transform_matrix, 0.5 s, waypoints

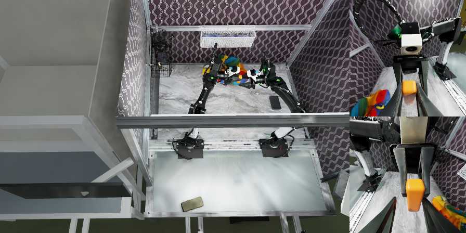R 302 -16 362, 7 97 -24, 99 -3 14, 51. L 305 -1 396, -3 -99 -17, -98 5 -18, 22. Camera -588 419 1592, 46 0 -89, -1 -100 0
right matrix: -0.131 0.989 0.069 0.302 0.244 -0.035 0.969 -0.016 0.961 0.144 -0.237 0.362; gripper: 0.051
left matrix: -0.182 -0.983 -0.025 0.305 -0.159 0.055 -0.986 -0.001 0.970 -0.175 -0.166 0.396; gripper: 0.022

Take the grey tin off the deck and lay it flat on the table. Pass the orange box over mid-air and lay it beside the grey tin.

right matrix: -0.140 0.986 0.095 0.308 0.249 -0.058 0.967 -0.016 0.958 0.159 -0.237 0.363; gripper: 0.050
left matrix: -0.187 -0.982 -0.021 0.304 -0.161 0.051 -0.986 0.000 0.969 -0.181 -0.167 0.395; gripper: 0.012
